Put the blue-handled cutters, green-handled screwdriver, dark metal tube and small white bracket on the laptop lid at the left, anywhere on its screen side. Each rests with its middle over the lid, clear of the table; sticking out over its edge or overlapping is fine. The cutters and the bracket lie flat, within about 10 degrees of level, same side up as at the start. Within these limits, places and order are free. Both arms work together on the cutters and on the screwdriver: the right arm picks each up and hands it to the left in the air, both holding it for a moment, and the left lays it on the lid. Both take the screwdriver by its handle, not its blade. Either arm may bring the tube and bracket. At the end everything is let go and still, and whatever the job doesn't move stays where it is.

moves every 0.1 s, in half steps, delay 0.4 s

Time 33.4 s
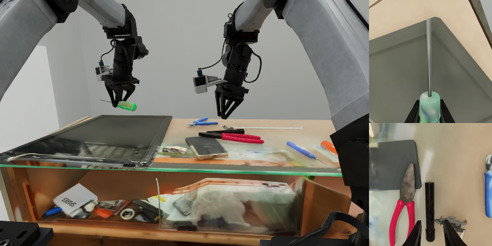C517 R527538391475597496484500599031 L441532409473594518555500584025

R495544497 L501558496
R494558501 L502564502
R493558505 L504554509
R490552510 L505544515506498499490
R492546512 L505528517506498499490
R493544507 L505524515
R495538505 L501524508
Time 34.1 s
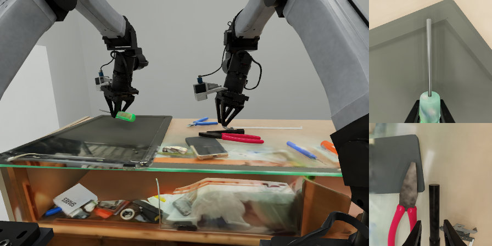C517 R527544389475597495484501599031 L441542405472595515555503584025

R494536501 L501524504
R494532499 L500524500
R495530497 L500524500
R495530495 L500524500
R497530494494500501500 L500524498
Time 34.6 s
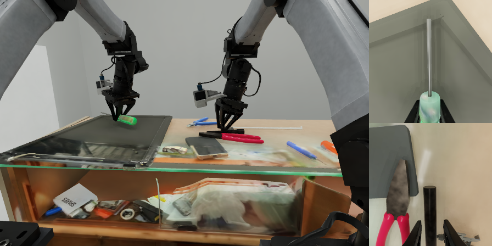C517 R527548391475597499484497599031 L441544407473594518555499584025

R497530492494500501500 L500524498
R497528492494500501500 L500524498
R497524494494498501500 L499522496
R495514497 L500512498
R496504499 L500508498
